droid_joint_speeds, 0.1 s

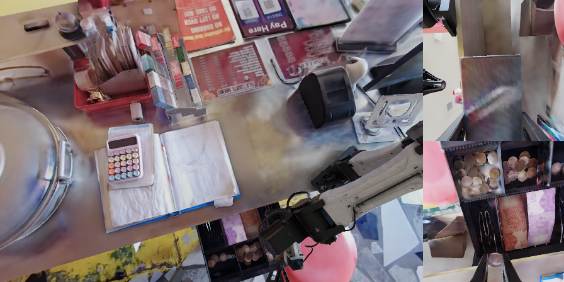R joints 86 91 51 -45 -1 -64, 16 -127 181, -2 9 -100, 51 86 7, 18. L joints -126 175 87 75 -83 80, -126 -59 31, 73 -68 -3, 1 5 -100, 61. Camera 154 4 910, 24 -18 -95, -62 -79 -1

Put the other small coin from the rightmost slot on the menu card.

[-1.30, -0.13, 0.01, -0.19, 0.00, -0.37, 0.86, 0.08, 0.06, 0.02, 0.37, 0.05, 0.25, 0.11]
